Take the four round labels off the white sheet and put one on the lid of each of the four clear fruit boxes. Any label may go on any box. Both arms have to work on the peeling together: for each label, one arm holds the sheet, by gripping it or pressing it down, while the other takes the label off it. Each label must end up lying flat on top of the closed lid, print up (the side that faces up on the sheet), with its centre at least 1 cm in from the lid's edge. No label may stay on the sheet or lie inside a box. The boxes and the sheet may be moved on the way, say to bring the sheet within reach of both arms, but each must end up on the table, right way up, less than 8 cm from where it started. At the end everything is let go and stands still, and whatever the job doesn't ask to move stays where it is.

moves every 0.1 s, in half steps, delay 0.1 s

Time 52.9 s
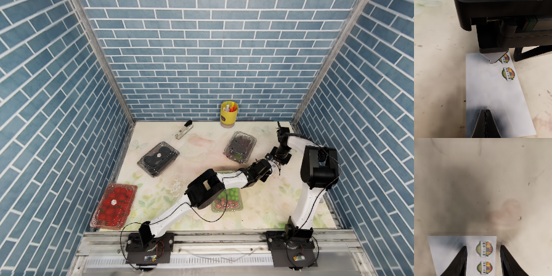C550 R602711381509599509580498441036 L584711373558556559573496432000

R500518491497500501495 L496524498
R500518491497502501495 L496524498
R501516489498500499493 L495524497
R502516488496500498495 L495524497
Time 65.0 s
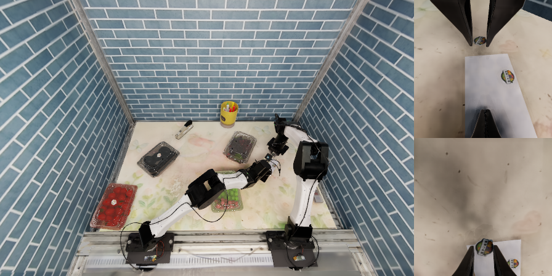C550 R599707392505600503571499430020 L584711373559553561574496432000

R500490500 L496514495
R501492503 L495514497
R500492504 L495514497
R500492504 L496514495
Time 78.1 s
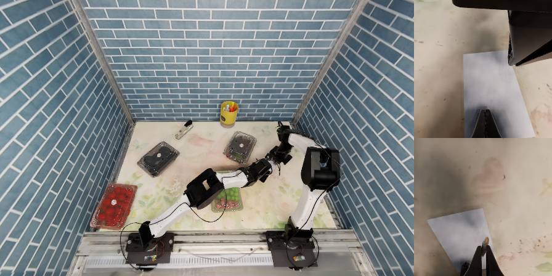C550 R597705375502600500566498425004 L582710372556559558573498432000

L515460510507498488500
L510474507505498491500
L504490505
hold
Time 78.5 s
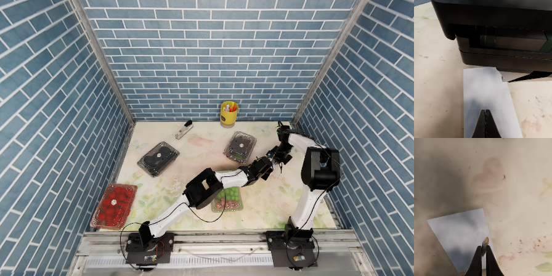C550 R597705375502600500566498425004 L584704373559554560573496432000

hold
hold
hold
R500502500500500500533
R500502500500500500533
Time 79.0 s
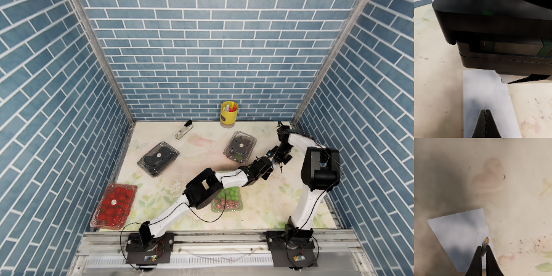C550 R597705375502600500566498425010 L584704373560553560573495432000

R500502500500500500519
hold
hold
hold
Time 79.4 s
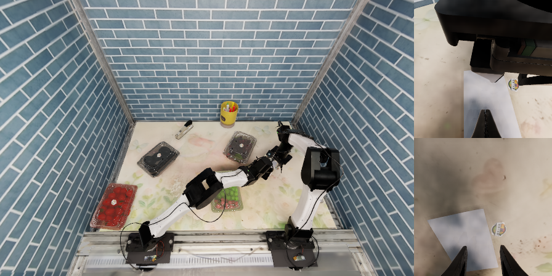C550 R597705375502600500566499425035 L584704373560553560573495432000

hold
L500504500
hold
L500504500
L498510499
L496510498
L496510498
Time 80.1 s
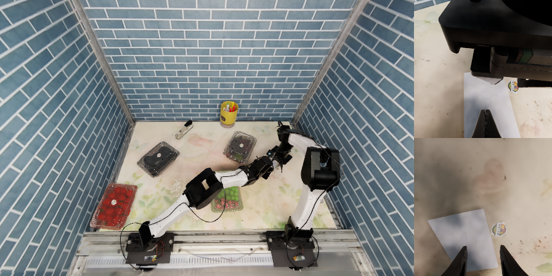C550 R597705375502600500566499425035 L585703373560553561573495432000

L498510499
L498508499
L498508499
L498508499
L498506499
L498506499
L499524497
L498542499
R509512491 L498550499
R519524481 L499560497
R524532476 L497566496
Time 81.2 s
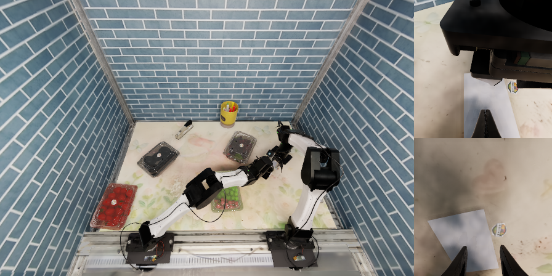C550 R597706375502600500566499425035 L585703373560552561573495432000

R525532479 L496568495
R523520494 L493564496
R517516502506498501500 L496558495
R511516506506498501500 L496556495
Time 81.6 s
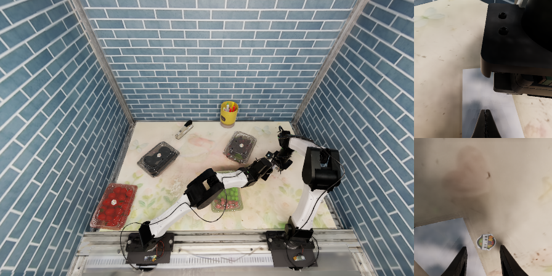C550 R599711371502600497566497425035 L585707373560552561573495432000

R510524503 L496556495
R510528503 L495554497
R510530503 L495550497
R510530503500500500495 L495546497
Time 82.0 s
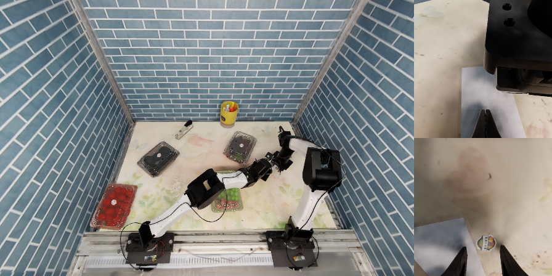C550 R599712371501600499566498425035 L585708373560552561573495432000

R510530503500500500495 L496544495
R511530501500500500493 L495544497
R512530499 L496544495
R513530498 L494540495
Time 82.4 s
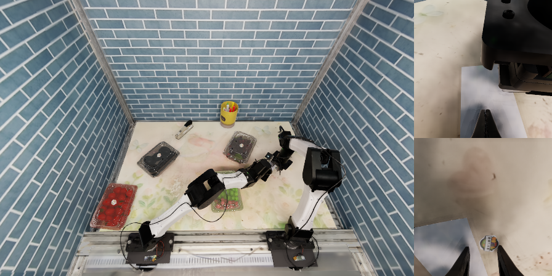C550 R599712372500600500566500425029 L585710374560552561573495432000

R514528496 L495528497
R514528496 L493524496
R514528496 L494524495
R514528496497500496495 L494522495497502505500
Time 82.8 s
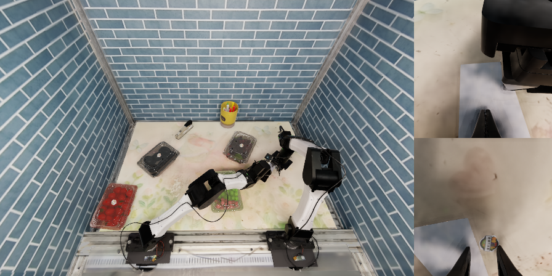C550 R599712372500600500566500425028 L585711374561551561573494432000

R514528496497502496495 L494522495497500505500
R514530496497502496493 L493522496496500507500
R512530495497502496493 L494522495496502507500
R512530495496502498493 L494522495496500507500
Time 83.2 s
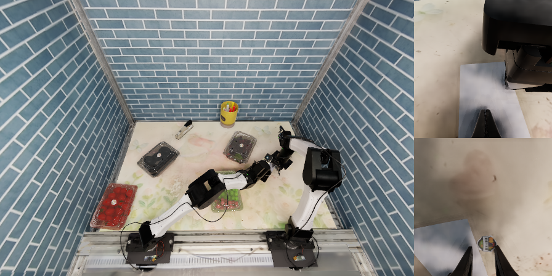C550 R599712372501600501566500425022 L585711374561550561573494432000

R511530497498500499493 L493520496496500507500
R508530497498500499493 L494520495496502507500
R508530497498500499493 L494520495497502505500
R507530499498500499493 L494518495497502505500
